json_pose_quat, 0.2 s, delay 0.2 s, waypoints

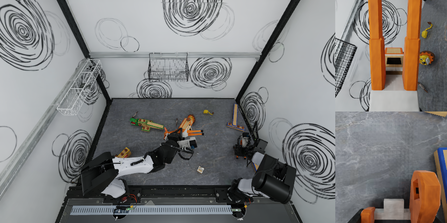R 274 -424 20, 64 -4 -77, -6 -100 1, 62. L 276 -20 216, 88 -46 -13, -31 -34 -89, 32. Camera -126 65 886, 64 -1 -77, 0 -100 1
{"right": {"position": [0.274, -0.424, 0.020], "rotation": [0.012, 0.939, -0.026, 0.342], "gripper": 0.062}, "left": {"position": [0.276, -0.020, 0.216], "rotation": [0.204, -0.525, 0.537, -0.628], "gripper": 0.032}}

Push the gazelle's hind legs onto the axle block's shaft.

{"right": {"position": [0.285, -0.415, 0.064], "rotation": [0.014, 0.930, 0.025, 0.367], "gripper": 0.049}, "left": {"position": [0.270, -0.031, 0.224], "rotation": [-0.029, -0.616, 0.428, -0.661], "gripper": 0.018}}
